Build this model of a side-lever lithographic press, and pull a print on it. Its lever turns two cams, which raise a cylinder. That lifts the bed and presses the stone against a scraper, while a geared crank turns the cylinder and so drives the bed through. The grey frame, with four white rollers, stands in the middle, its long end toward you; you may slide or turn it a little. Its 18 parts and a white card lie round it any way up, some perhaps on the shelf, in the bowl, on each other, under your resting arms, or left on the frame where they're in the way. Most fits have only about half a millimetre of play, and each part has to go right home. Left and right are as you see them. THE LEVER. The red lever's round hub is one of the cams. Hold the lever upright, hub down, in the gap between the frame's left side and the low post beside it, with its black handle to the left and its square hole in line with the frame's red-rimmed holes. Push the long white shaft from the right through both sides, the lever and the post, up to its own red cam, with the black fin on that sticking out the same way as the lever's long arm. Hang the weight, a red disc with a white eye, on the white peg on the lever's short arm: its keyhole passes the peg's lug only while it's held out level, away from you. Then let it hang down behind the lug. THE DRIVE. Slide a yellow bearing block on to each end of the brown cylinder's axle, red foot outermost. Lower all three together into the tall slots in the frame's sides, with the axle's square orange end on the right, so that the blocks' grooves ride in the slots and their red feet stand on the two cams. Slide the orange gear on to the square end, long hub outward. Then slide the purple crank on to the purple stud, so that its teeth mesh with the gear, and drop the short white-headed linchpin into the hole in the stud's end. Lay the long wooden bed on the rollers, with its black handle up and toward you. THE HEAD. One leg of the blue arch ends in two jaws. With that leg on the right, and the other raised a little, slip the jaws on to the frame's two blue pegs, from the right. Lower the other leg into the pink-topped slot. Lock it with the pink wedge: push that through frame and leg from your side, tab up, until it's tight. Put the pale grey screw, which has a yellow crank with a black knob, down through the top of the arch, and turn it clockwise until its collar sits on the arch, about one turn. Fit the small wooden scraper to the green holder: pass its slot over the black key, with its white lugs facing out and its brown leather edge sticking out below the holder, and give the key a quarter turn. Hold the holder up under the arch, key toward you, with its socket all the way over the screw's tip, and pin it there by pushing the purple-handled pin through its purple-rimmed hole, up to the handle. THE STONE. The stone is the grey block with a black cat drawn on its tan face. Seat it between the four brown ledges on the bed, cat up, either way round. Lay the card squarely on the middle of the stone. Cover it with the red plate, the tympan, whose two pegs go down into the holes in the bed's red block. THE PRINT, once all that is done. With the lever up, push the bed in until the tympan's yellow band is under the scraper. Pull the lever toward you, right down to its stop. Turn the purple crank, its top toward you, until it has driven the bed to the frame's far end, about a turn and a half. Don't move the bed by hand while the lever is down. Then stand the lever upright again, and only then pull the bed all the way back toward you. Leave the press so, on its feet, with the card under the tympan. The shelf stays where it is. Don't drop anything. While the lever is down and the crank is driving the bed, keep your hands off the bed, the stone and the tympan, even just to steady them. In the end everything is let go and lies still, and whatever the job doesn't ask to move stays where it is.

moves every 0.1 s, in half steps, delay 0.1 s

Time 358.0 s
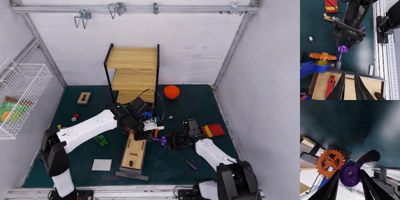C549 R516701355433567533488535407051 L498674348554584495501493400021

hold
hold
hold
hold
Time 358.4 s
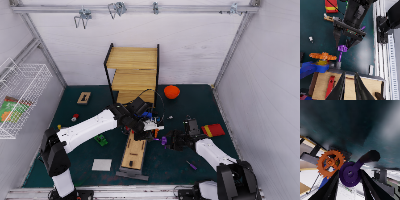C549 R516701355434567534488535407051 L498674348554584495501493400021

hold
R497500503499504502490
R495500503497506505490
R495500503497506505490
R495500503499504504490
R497500503
hold
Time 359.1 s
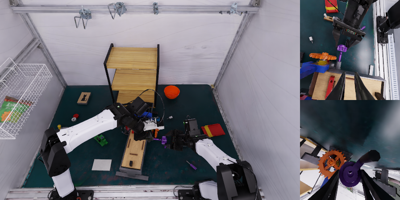C549 R516701356434566535486535407051 L498674348554584495501493400021

R496500501
R496502499
hold
hold
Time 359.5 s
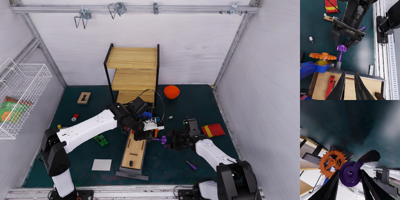C549 R516701356433566536485535407051 L498674348554584495501493400021

hold
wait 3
R495500497
R493500496
R495500497
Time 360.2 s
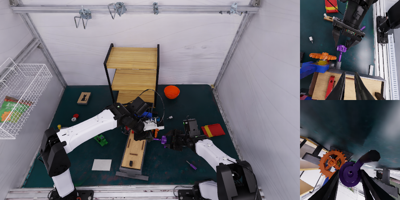C549 R516701356433565535485534407051 L498674348554584495501493400021

hold
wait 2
R499500502
R497500503498502499490
R495500503
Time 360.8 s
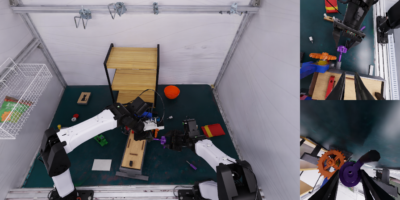C549 R515701356433565535485534407051 L498674348554584495501493400021

R495500503499500496490
R497498503
R497498503
hold
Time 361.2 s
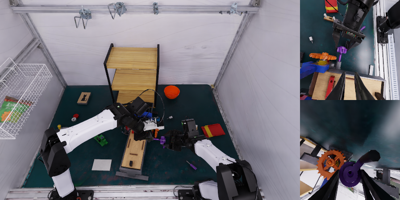C549 R514701356433566535485534407051 L498674348554584495501493400021

hold
hold
hold
hold
hold
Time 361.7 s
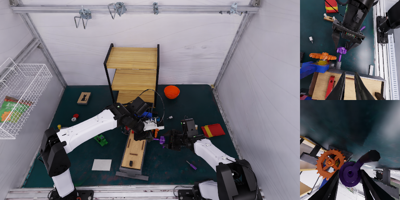C549 R514701356434566535485534407051 L498674348554584495501493400021

hold
hold
hold
R493496506503500503490
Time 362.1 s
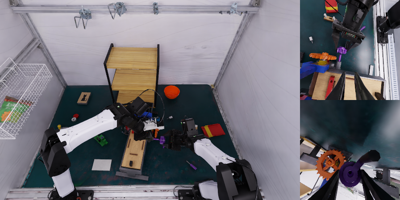C549 R514701356434567534485534407051 L498674348554584495501493400021

R483492508505500505490
R478494509505500505490
R476494510
R475494508
R475494506503500503490
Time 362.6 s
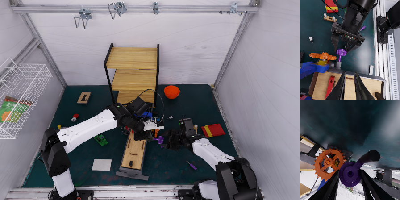C549 R511701356433566535486534407051 L498674348554584495501493400021

R482494504
R488496503
R493496504
R493496504
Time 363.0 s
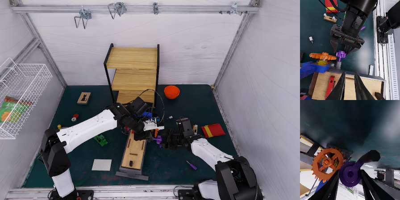C549 R510701357434566535485534407051 L498674348554584495501493400021

R493494504
R494494501
R495494503
R497496503
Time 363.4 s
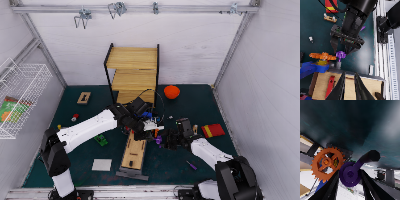C549 R509701357433566535485534407051 L498674348554584495501493400021

R497496503
R498496500
R498496500
R498496500
R498496500
R498496500
R498496500
R498496500
R498496500
hold
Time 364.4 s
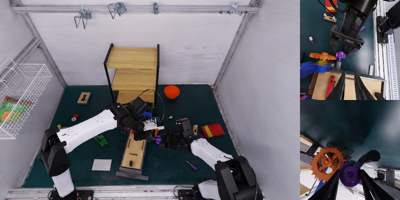C549 R509701357433566535485534407051 L498674348554584495501493400021

R493498506503498497490
R488498509509498494490
R486496511513498495490
R489494513518500496490
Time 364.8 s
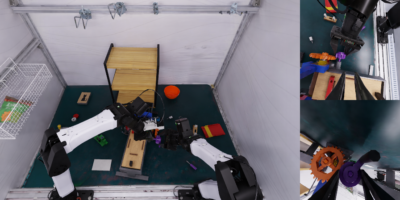C549 R508701357434566536487537408051 L498674348554584495501493400021

R493494512520502497490
R496492511522504497490
R500492510522506497490
R503492512523506494490
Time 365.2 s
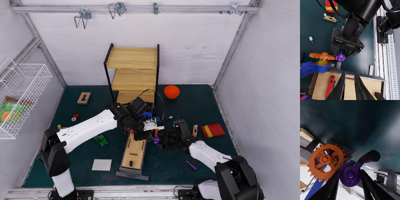C549 R506701357434563541487544411051 L498674348554584495501493400021

R503492512522506497490
R503490512522506497490
R503490512524506496490
R503490512525506494490
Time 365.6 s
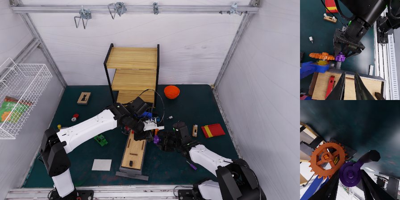C549 R506701358434559547487552416051 L498674348554584495501493400021

R503490512525504494490
R503488512528504495490
R501488512528504495490
R499486513528504495490
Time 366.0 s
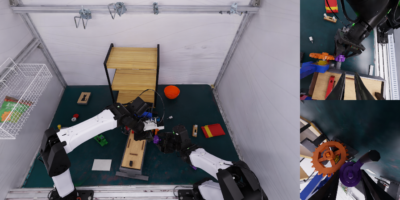C549 R505701358436554554486561422051 L498674348554584495501493400021

R492490508523500494490
R486494503519498495490
R488494503516498496490
R490494502512498497490
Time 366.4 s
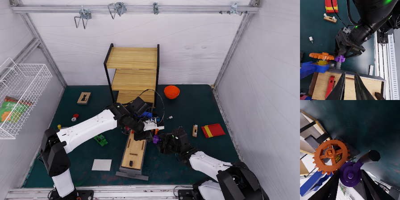C549 R505700358437552558487566426051 L498674348554584495501493400021

R490494502508498498490
R490494502506496499490
R490494502506496499490
R490494502506496499490
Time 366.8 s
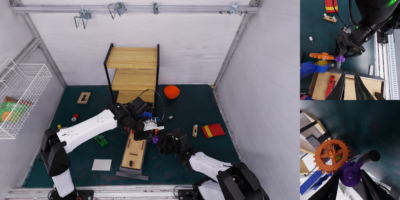C549 R505700358437552558487567427051 L498674348554584495501493400021

R490494502506496499490
R490494502506496499490
R490494502506496499490
R490494502506496499490
R490494502506496501490
R490494502
R490494502
R490494502
R490494502
R494498501502498500515
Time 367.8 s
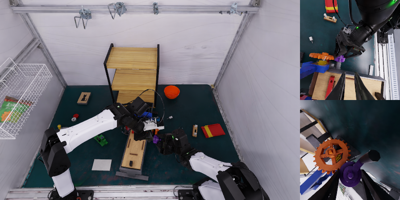C549 R505700358437551558487567427051 L498674348554584495501493400021

R498500500500500500515
R498500500500500500513
R507508503
R510514500495504497500
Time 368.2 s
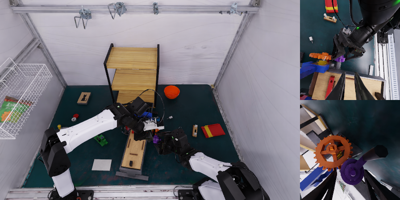C549 R503699358435548558487569429064 L498674348554584495501493400021

R513516501495504495500
R512516499493504496500
R514520499492506494500
R512518499492504494500
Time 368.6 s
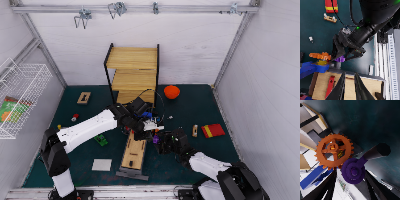C549 R503698358434548559487569429064 L498674348554584495501493400021

R512518497493504496500
R510516498495504495500
R506512501495504497500
R506508501
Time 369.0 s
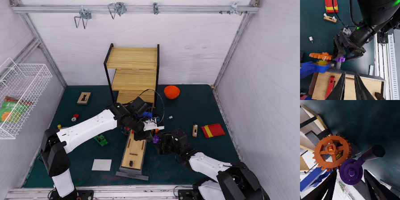C549 R503700357435550558488568428064 L498674348554584495501493400021

R504506501
R502500501
R502498501
hold
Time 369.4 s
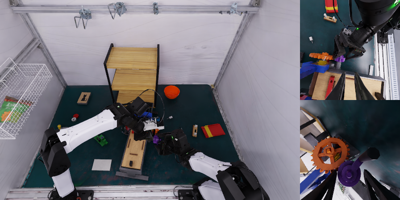C549 R504701357436551558488567427064 L498674348554584495501493400021

hold
hold
R507498494500498500500
R514498489498498499500
R515496484
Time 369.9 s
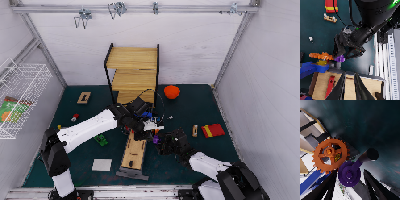C549 R505700358438552558486567427064 L498674348554584495501493400021

R513494478497496497500
R512498472495492495500
R513498468493492496500
R514498464490490494500
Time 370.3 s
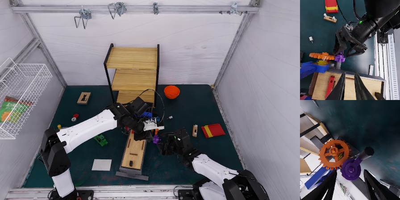C549 R508698356439553559486566426064 L498674348554584495501493400021

R514498462490486492500
R516494453485482487472
R516490445480476484472
R524468445475466479485
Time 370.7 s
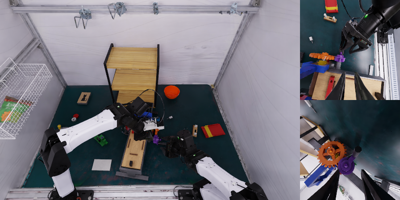C549 R512698351440559553491561422037 L498674348554584495501493400021

R534458443467458473500
R549460490459452467500
R556472530450446463500
R558504572446450463500
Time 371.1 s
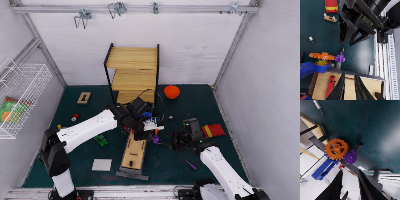C549 R521687356445575537510550414037 L498674348554584495501493400021

R551524586449454469500
R543532584457460475500
R538534592464466478500
R534544593465472482500
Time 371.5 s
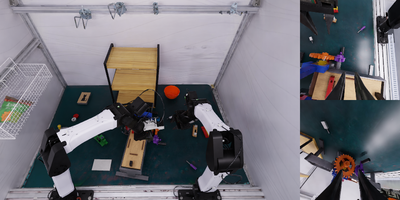C549 R529692379453588510530526408037 L498674348554584495501493400021

R532552591465476484500
R527550578468480487500
R523546564471484488500
R515538548479486491500
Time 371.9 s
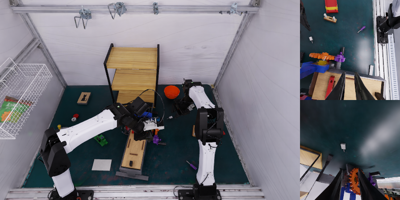C549 R533700401460592499539516409037 L498674348554584495501493400021

R510532543486490495500
R498530509487492497500
R490530486485494499500
R490524467484494500500
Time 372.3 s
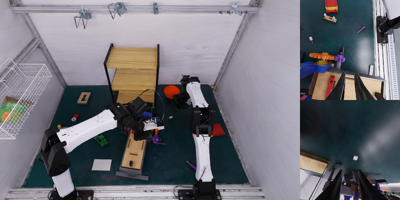C549 R534704409462592497541515410037 L498674348554584495501493400021

R491520471486496501500
R493516477488496501500
R493512479490496500500
R493508481490496502500
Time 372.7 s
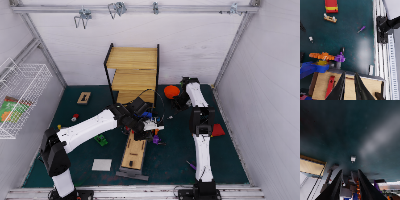C549 R534705408462592496541513410037 L498674348554584495501493400021

R493508481490496502500
R494508483492496502500
R495508487494496499500
R496510491
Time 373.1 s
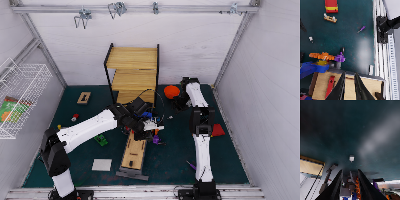C549 R534705407462592493542511410037 L498674348554584495501493400021

R494508493
R495508497
R498504499
hold
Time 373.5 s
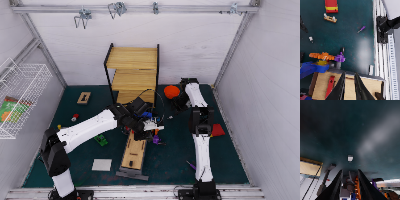C549 R534706406462592491543509410037 L498674348554584495501493400021

hold
hold
R496514509504508489500
R492530516507514478500
R485538514509514477500
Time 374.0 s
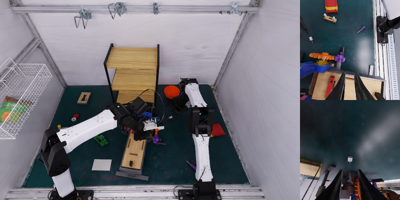C549 R533710405466593489543506410037 L498674348554584495501493400021

R479528515512512481500
R485512516514510489500
R492498516515508494500
R497496515512506497500
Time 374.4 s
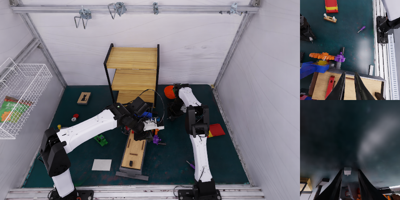C549 R530717403472595489542502409037 L498674348554584495501493400021

R499496515510504498500
R499496515508504498500
R499494513507504496500
R499494513507504496500
R498494511507504496500
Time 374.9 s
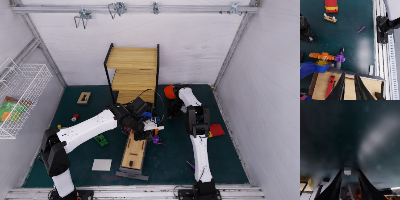C549 R530717403472596490541502409037 L498674348554584495501493400021

R498494511508502498500
R498496511506502501500
R498496511
R498496511
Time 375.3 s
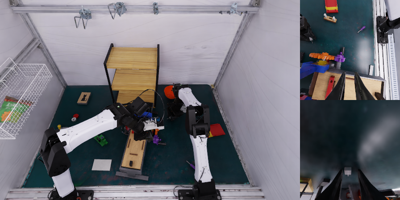C549 R530717404474596491540502408037 L498674348554584495501493400021

R500496508
R499496506
R499496504
R500496502
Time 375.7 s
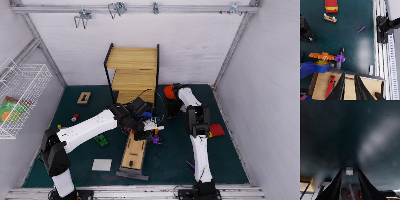C549 R530717405473596493540504408037 L498674348554584495501493400021

hold
hold
hold
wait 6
R500500500500500500463
